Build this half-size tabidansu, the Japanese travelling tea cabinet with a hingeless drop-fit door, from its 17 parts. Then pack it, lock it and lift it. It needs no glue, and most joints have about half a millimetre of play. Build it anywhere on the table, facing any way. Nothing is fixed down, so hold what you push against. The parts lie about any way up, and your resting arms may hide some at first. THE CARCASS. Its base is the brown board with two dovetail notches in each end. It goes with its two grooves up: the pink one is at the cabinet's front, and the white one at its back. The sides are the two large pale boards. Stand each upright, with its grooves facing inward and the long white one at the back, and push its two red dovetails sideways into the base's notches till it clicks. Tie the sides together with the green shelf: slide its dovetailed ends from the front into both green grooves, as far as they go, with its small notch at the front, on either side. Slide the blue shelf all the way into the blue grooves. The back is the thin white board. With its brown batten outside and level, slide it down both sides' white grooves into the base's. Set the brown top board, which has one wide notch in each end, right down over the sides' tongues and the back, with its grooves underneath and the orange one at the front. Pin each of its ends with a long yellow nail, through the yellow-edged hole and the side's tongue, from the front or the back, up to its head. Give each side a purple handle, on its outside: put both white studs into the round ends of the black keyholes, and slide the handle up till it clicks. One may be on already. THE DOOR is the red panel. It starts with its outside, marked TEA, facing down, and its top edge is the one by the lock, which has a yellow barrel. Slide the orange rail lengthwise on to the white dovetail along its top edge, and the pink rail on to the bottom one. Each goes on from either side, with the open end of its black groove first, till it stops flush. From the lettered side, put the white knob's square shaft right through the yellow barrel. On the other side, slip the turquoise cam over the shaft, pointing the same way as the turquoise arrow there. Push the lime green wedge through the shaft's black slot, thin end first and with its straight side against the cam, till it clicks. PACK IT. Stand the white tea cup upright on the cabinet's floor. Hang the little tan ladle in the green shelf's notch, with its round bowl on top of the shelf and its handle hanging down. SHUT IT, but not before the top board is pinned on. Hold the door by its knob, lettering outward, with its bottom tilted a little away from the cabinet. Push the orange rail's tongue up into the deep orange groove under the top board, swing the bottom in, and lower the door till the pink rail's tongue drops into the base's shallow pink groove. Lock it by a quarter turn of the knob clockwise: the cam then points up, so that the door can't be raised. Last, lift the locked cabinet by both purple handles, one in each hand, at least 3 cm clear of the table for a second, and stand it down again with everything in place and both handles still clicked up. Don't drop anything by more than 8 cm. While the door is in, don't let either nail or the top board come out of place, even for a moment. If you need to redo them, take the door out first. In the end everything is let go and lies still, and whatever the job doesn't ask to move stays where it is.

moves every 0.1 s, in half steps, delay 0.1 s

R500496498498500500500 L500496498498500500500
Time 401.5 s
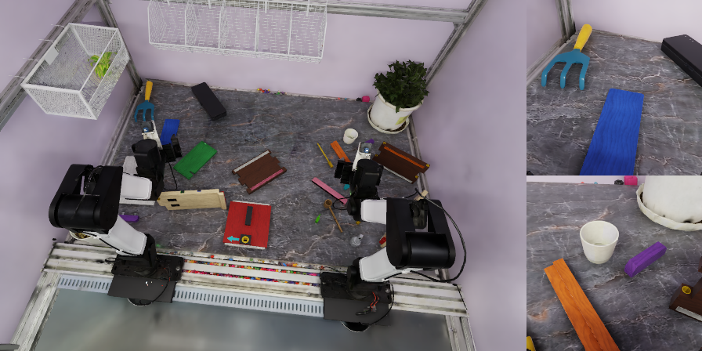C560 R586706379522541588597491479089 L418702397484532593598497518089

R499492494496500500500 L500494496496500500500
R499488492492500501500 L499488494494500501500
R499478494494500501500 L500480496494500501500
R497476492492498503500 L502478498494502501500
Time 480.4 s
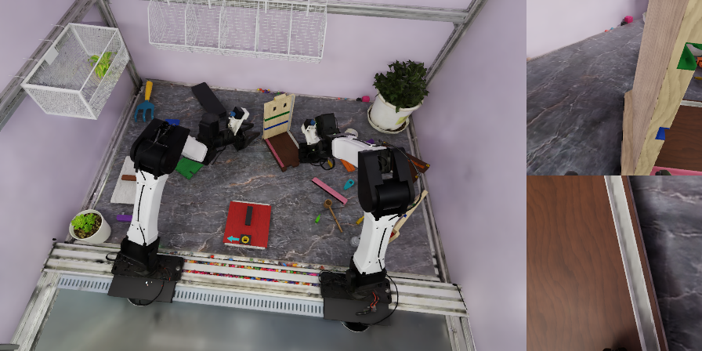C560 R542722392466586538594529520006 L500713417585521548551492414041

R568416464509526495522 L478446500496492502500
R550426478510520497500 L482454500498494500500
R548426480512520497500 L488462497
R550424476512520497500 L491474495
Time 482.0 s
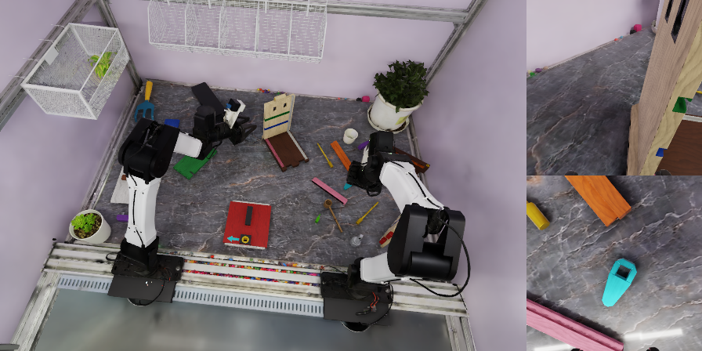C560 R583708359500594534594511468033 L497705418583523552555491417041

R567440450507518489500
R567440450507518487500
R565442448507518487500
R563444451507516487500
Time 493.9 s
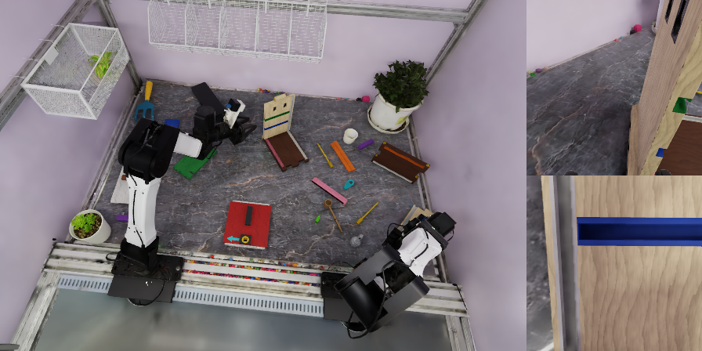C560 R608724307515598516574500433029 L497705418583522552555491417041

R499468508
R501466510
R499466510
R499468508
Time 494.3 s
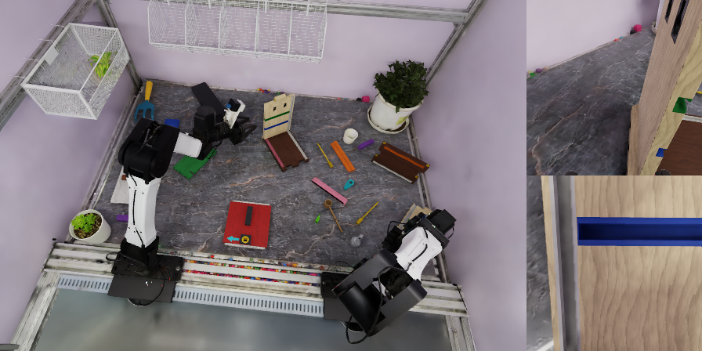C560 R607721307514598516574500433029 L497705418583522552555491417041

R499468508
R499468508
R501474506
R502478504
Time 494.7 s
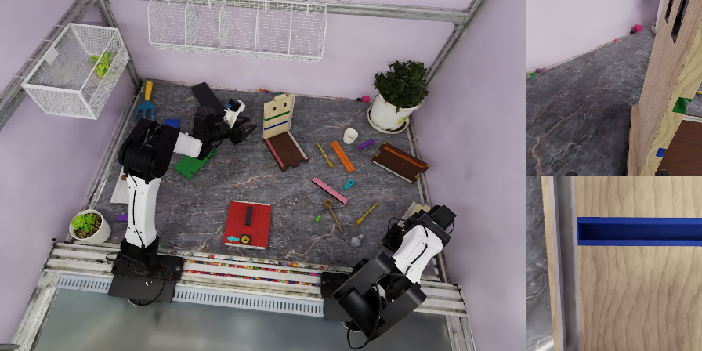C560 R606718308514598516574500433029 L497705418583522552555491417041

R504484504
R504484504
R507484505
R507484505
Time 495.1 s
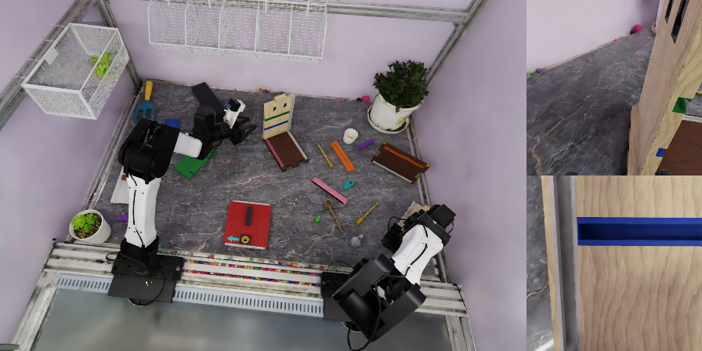C560 R606718308514598515574500433029 L497705418583522552555491417041

R507486505
R504492502
hold
hold
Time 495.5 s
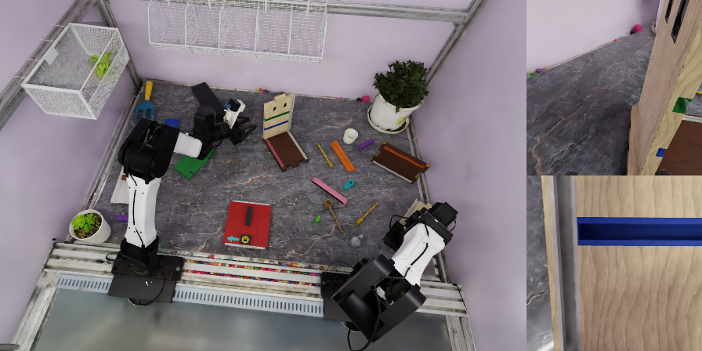C560 R607716309515598516574500433029 L497705418583522552555491417041

hold
hold
hold
R483482508507498505490 L500482484494494497493
R463466514511496511490 L500466466485488494493
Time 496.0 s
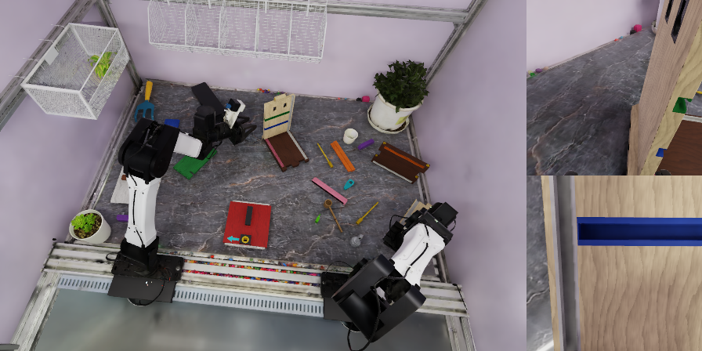C560 R606716308515598516574500433029 L496705418582523552555491417040

R434446525520494518490 L499438442477480489495
R407438533525492527490 L508402429474474485500
R389432533530490531490 L511384420476472485500
R381430532530490533490 L509390418476472485500
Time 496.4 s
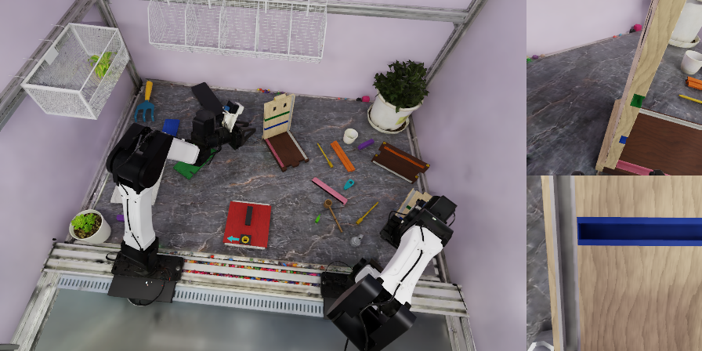C560 R599707313511596526577508437029 L497698408579525556561480423034

R394424540535492522490 L505406417475472489500
R409422550538494514490 L503420417471472491500
R408422555542494515490 L503422415471472491500
R402424555542494519490 L501422415473472493500
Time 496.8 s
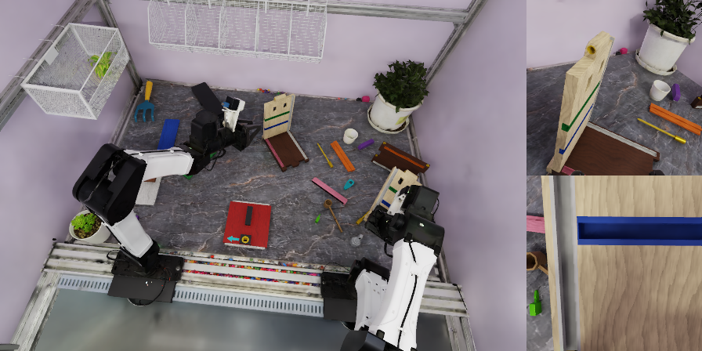C560 R583694320501589546583525450029 L501679393576523561565470431034

R423440547534498520490 L496436426475474495500
R448456542528506517490 L493450436477476496500
R470464540524512515490 L492456447478478498500
R486472534519512508490 L490470467484482500500
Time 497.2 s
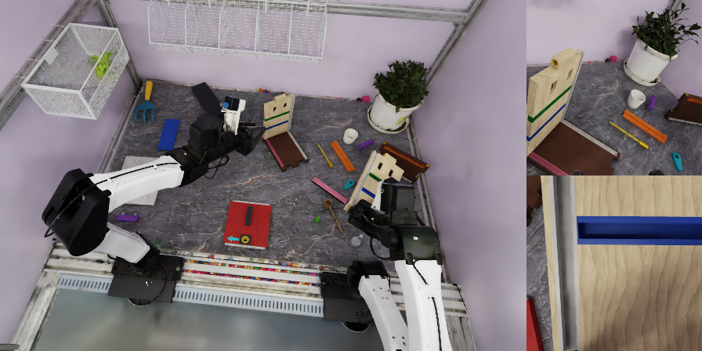C560 R569686323488581557584538462029 L503666380572525565569461439034

R482472534521506508490 L494450468491486495500
R478470537521504508490 L498436466495488492500
R468466538523500507490 L507418453497492490500
R476470535521500506490 L506422463501494490500
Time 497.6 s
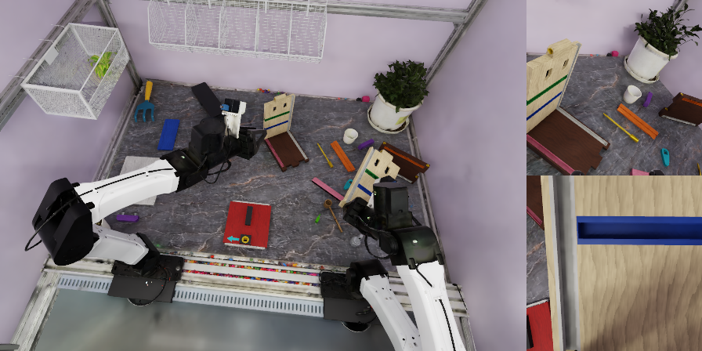C560 R564684325485578561583544465029 L504661373569527567571458444034

R460464541525498509490 L503428470503494492500
R445458544532496513490 L503440472501496494500
R425452549536490516490 L508438467503500494500
R421452553538494520490 L503444473503500494500
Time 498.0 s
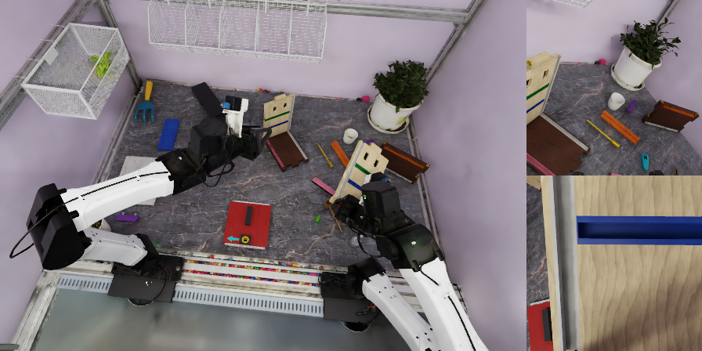C560 R556680327477572565583549475029 L507653368570524567570455444034

R422458555536496520490 L494456487503498494500
R424464555534498520490 L489470495
R420466555536496520490 L492476497
R416466556538496520490 L492476497
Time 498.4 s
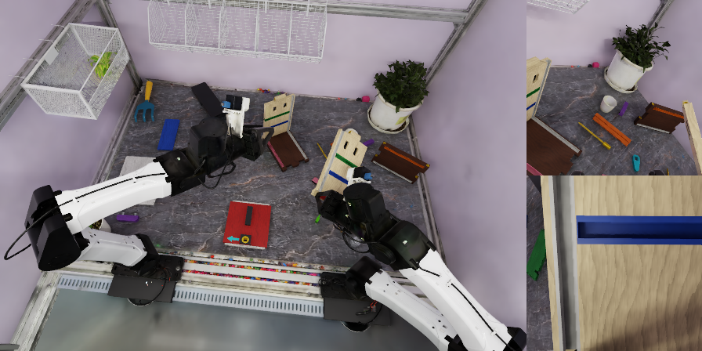C560 R544676331465561571581558489029 L508649366571522567568455443034

R419464553538494520490 L492476497
R415464554539492522490 L494476497
R413462552541492524490 L496480498
R417464546541490522490 L500490498
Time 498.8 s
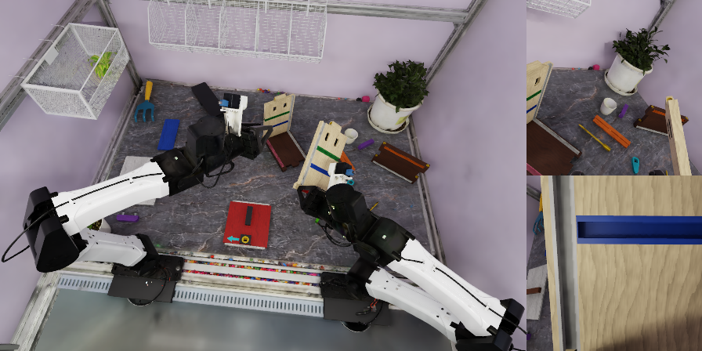C560 R531676336456551575577564502029 L507647366570521568569454443034

R414464542543486521490
R422464539544486519490 L502504500
R427462532542486519490
R446458524536488516490
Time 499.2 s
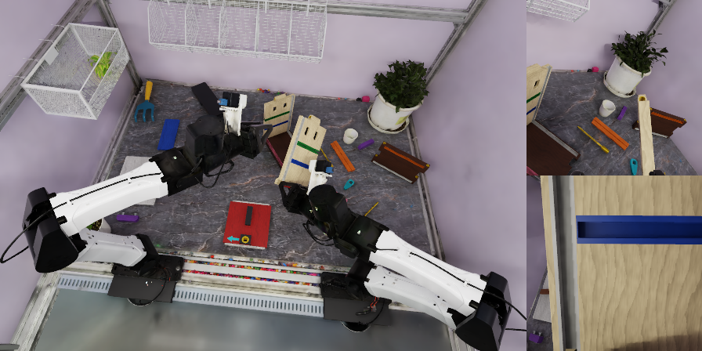C560 R520678340449540576574566515029 L507646365570521568568454443034

R460468517529490511490
R469480510525488505490
R470498505520488500490
R474508501518488498490
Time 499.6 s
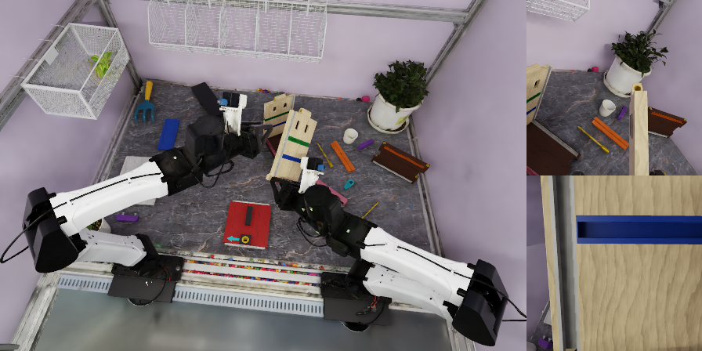C560 R514676343445532577571566524029 L507646365570521568568454443034

R476506501516488498490
R476502499516488500490
R476498501516488500490
R478500500514490500490
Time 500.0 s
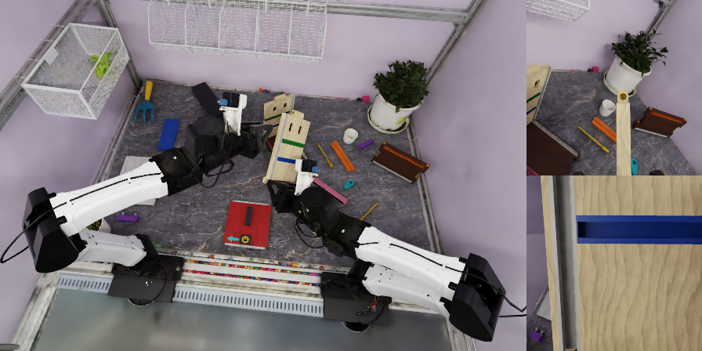C560 R512679343443532575573562529029 L507646365570521568568454443034

R480500498514490500490
R484496500512492501490
R486492500510494503490
R488490499511494505490
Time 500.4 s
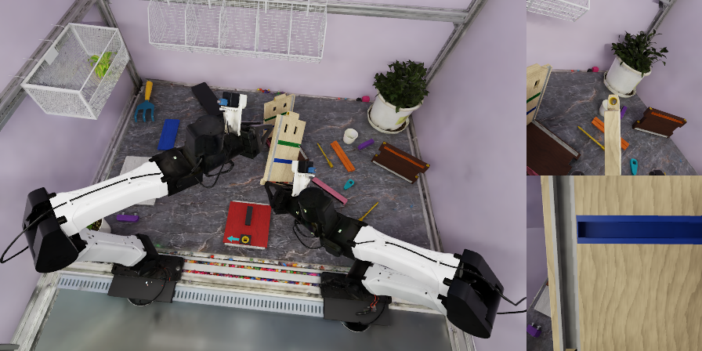C560 R511681343442532574573560531029 L507646365570521568568454443034

R488488499511496505490
R490488499511496505490
R490490501511496505490
R492490503509498505490
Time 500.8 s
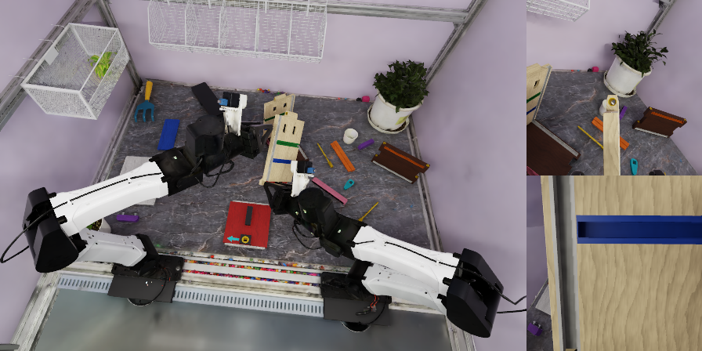C560 R510681342441531574573560533029 L507646365570521568568454443034

R494490503506498503490
R496488502504498504490
R498490500
R498494500
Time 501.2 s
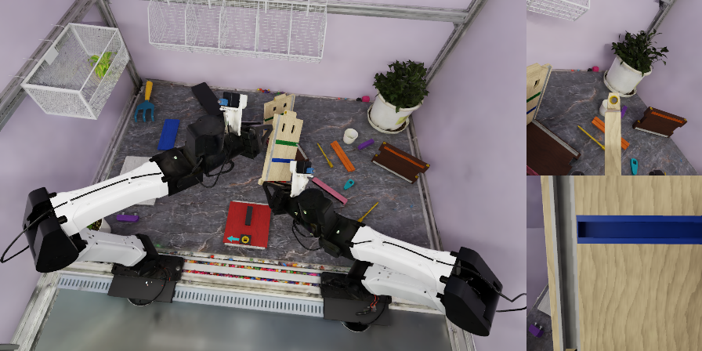C560 R510680343440529574572560536029 L507646365570521568569454443034

hold
hold
hold
L509502507
L517504512502502500500
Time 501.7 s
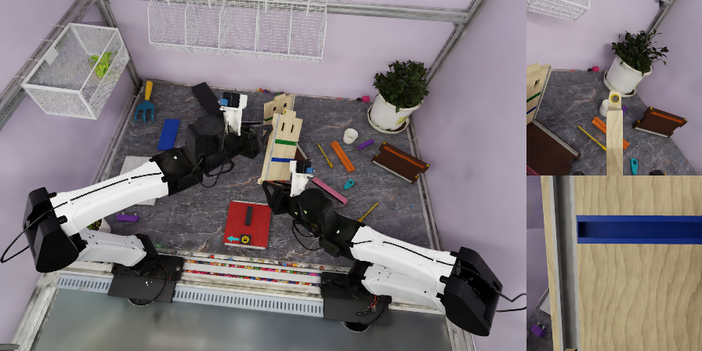C560 R509679342439528574571560536029 L507646366570521568569454443034

L524506519
L525504521
L525496521
L523492522504502496500
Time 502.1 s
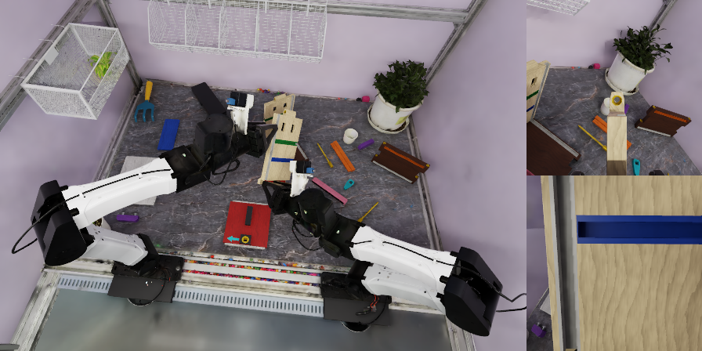C560 R509679342439528574571560536029 L511649368570523568569455444034

L514490517504502496500
L512492517
L512494515
L514494517
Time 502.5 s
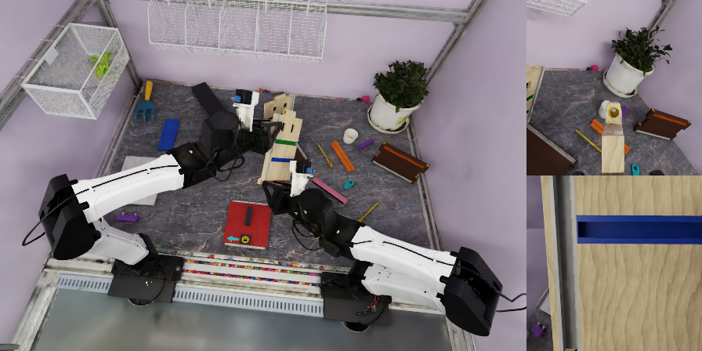C560 R509680342439528574571560536029 L514649371570522567569454443034

L510496513
L508496513
L510494513
L512494515
